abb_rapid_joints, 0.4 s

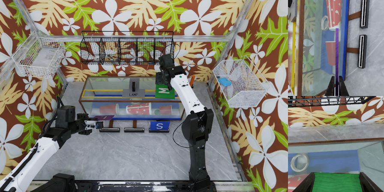R joints 17 123 130 -60 12 17, 534 -183 246, 62 -4 -78, -7 -100 -1, 73. L joints -8 60 42 -25 19 82, 300 203 186, 63 -43 -64, -72 -3 -69, 4. Camera -118 -54 895, 63 0 -77, -1 -100 0
T_ROB_R: MoveAbsJ [16.7,122.8,130.0,-59.7,12.3,16.6], vmax, fine, tool0;
T_ROB_R: g_MoveTo 73.2;
T_ROB_L: MoveAbsJ [-8.4,60.1,42.4,-25.0,18.6,81.6], vmax, fine, tool0;
T_ROB_L: g_MoveTo 3.8;

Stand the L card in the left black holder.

T_ROB_R: MoveAbsJ [16.4,124.5,129.5,-56.0,13.7,17.2], vmax, fine, tool0;
T_ROB_R: g_MoveTo 73.6;
T_ROB_L: MoveAbsJ [-4.9,78.7,60.2,-46.8,27.8,83.7], vmax, fine, tool0;
T_ROB_L: g_MoveTo 0.0;
